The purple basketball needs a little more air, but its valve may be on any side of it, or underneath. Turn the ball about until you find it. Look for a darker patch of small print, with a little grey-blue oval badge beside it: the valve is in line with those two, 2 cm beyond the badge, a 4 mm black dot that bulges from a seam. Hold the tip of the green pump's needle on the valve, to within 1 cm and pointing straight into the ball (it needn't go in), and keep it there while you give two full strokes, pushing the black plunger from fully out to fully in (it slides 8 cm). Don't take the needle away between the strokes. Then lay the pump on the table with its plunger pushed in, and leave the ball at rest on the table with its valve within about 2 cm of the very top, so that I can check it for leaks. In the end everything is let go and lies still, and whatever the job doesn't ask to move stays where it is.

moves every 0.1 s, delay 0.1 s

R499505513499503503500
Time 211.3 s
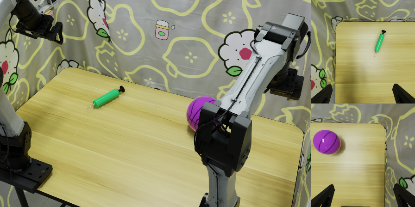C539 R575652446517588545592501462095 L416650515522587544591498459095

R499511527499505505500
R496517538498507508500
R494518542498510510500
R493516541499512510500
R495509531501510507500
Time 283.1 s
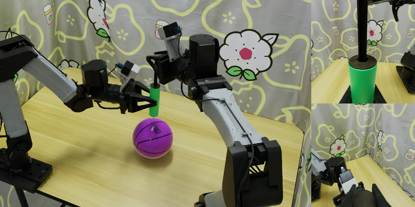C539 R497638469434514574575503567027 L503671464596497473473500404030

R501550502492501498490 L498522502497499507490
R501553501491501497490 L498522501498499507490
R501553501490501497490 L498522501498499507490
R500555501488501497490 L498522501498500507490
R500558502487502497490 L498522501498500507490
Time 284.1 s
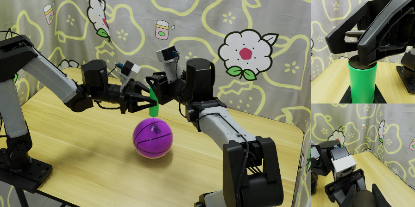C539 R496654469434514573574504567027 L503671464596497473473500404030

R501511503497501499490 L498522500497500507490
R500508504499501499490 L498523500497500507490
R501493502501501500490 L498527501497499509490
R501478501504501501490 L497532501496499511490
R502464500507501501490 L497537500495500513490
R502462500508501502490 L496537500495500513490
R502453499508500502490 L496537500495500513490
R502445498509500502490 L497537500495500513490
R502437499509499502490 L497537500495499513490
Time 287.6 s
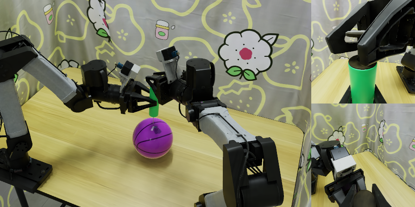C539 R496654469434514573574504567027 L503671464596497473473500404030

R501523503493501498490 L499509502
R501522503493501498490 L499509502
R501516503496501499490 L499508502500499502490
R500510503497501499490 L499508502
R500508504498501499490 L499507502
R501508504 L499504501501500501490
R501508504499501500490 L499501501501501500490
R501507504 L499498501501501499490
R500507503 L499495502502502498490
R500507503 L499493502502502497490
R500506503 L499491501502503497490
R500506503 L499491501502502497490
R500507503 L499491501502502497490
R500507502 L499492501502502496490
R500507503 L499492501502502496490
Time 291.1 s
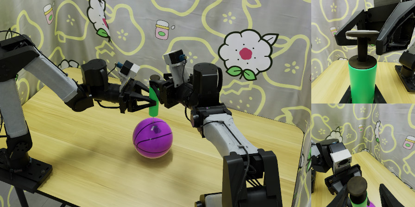C539 R504652464437511577577502563050 L502671464595496470470501405030

R515483467500495499500 L502452500509498480490
R507488473498493500500 L498437500509499480490
R503488478498493500500 L495425500509499481490
R499489482499493500500 L492422499509499482490
R505493475495494495525 L486441509509493490490
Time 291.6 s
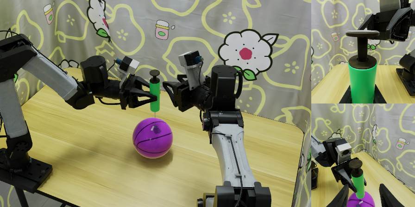C539 R510649457437512577578502563050 L503664464595492470470505405030

R514496467492495491525 L482470522508487498490
R511495470493495492514 L486485522506488501490
R508503470490493495521 L486498527506485504490
R505513471486491497521 L485505529507484507490
R504511476488493499511 L486499525508486504490
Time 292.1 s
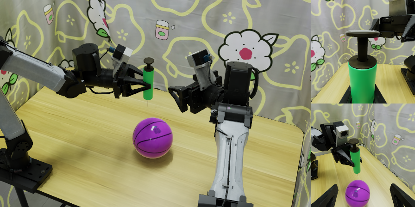C539 R519648450440524577579499562093 L497662471598501481481505402030

R497507481492493501500 L485492529510485504490
R488503483496492502500 L485488531512485506490
R489497486499493502500 L482492537512484509490
R491494489500495502500 L482492540513484511490
R491493490501495502500 L484497539512486512490
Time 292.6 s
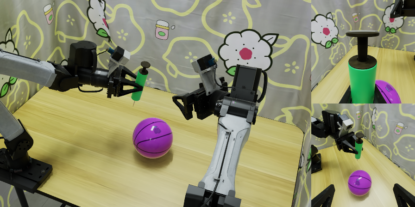C539 R521651447439530574578503563094 L490670482597522498497507400030

R492493490501495502500 L485503537511488514490
R492493491501496502500 L489498530511491510490
R492493491501496502500 L490498531511492511490
R492493491500496502500 L490501534511492512490
R493494492500496502500 L493496531511494509490
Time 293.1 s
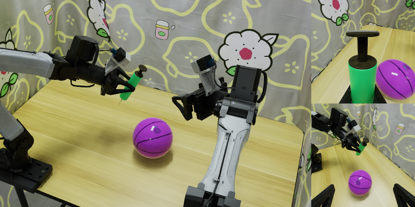C539 R520651447439530574578502563094 L483679491590543508505509401030

R493494492500496502500 L491498533511494510490
R493494493500496502500 L489499535511495512490
R493493493500496502500 L493493531511496508490
R493493493500496502500 L492495534511496510490
R493493493500496502500 L491499535510497512490
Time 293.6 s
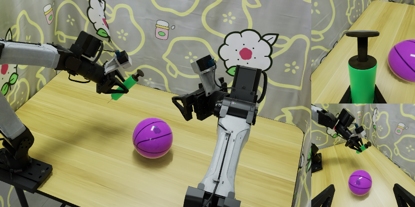C539 R520651446439530574578502563094 L477687499577562514509511401030

R493493493500496502500 L495495533510498509490
R493493493500496502500 L493499535509498511490
R494493494501496502500 L491502536509499513490
R495494495501497502500 L494498534509500510490
R497497497 L492502536508500512490
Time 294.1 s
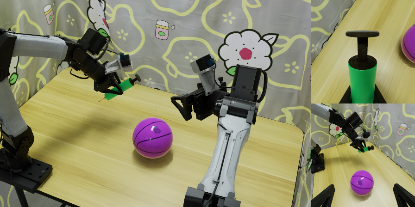C539 R519650445437529572576503565094 L471696509560579514509511401030

R498498498 L490505537507501513490
R499498498 L494501535508501511490
R499498498 L492505536506502512490
R499498498 L490508537505503514490
R499498499 L493504535505503511490
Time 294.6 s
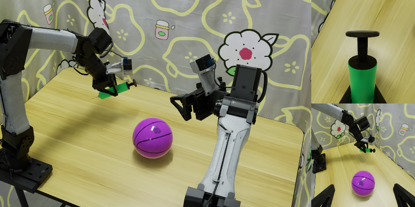C539 R519650445436529572575504566094 L465704517543590510505509401030

R499498499 L490509536504503512490
R499498499 L487512535502505514490
R499498499 L492508534503504511490
R499498499 L489512535502505512490
R499498499 L487515533500506513490
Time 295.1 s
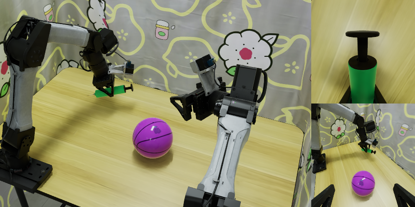C539 R519650445436529572575504566094 L460712525527596504501503400030

R499498499 L490512533501506511490
L490515530500506510490
L490516525500506510490
L495518521502505506490
L498522517504503503490
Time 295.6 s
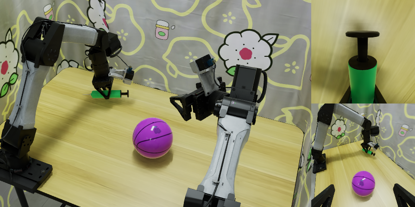C539 R519650445436528572575504566094 L455722533511599494495495400030

L500517513505502500490
L502513514506502499490
L504507516507501498490
L505505517507501498490
L505504517507501498514
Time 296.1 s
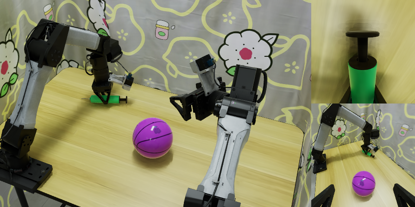C539 R519649445436528571575504566094 L454726532508599492495492400030

L505504517507501498507
L505504517507501498505
L504503515507501498500
L503502514506501498500
L503502513506501498500
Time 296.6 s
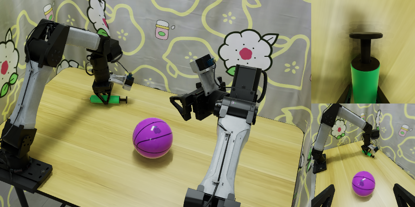C539 R519649445436528572575504566094 L454726532509599493494494400036

L503503513506501498500
L503498513506501498519
L503494514506501498519
L503480516507500498519
L503466517509500497509
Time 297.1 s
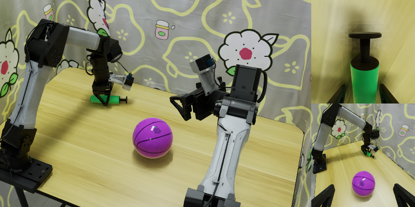C539 R519649445436528572575504566094 L454726533509599493494494400056

L504464517508500497505
L503452515508500497514
L501442513508501497514
L500440511508501497507
L499440509507501497512
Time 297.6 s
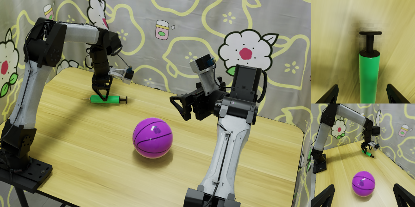C539 R519649445436528572575504566094 L454718535509599495494495400076

L498446506506500497512
L498452504505500498506
L498457503505500498500
L500460504506501497500
L500466505506501497500
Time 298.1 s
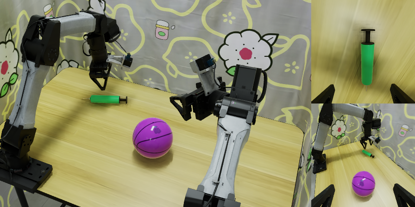C539 R519649445436528572575504566094 L453705535509599495494495400088

L500468506506501497507
L501468507506500497507
L502468508506500497500
L502470507505500498500
L501476506505500498500
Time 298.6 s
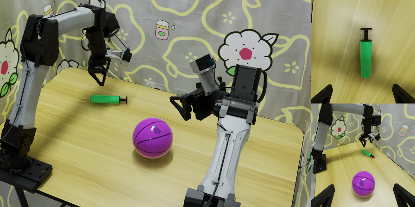C539 R519649445436528572575504566094 L453700535509599495494496400094

L502484504504500498500
L503491502503500498500
L503492503503500498500
L503492504503500498500
L503491504503500498500
L504491504504500498500
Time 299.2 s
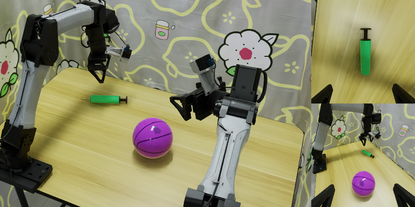C539 R519649445436528572575504566094 L453698535509599495494495400094

L504491505504500498500
L504491505504500497500
L504491505504500497500
L504491505504500498500
L504491505504500498500
L504491505504500497500
L504491505504500497500
L504491505504500497500
L504491505504500497500
L504491505504500497500
L504492505504500498500
L504492504504500498500
L503492504503500498500
L503492503503500498500
L503492503503500498500
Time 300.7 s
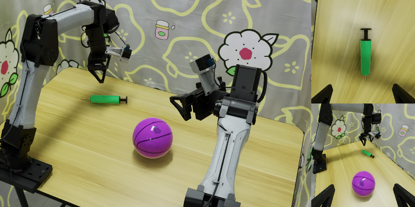C539 R519649445436528572575504566094 L453698535510599495494496400094

L503492503503500498500
L503492503503500498500
L503492502503500498500
L502492502503500498500
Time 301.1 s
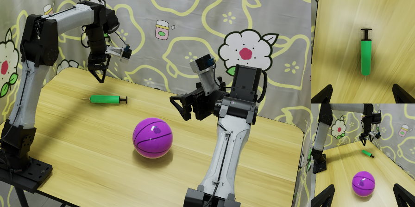C539 R519649445436528572575504566094 L453698535510599495494496400094

done
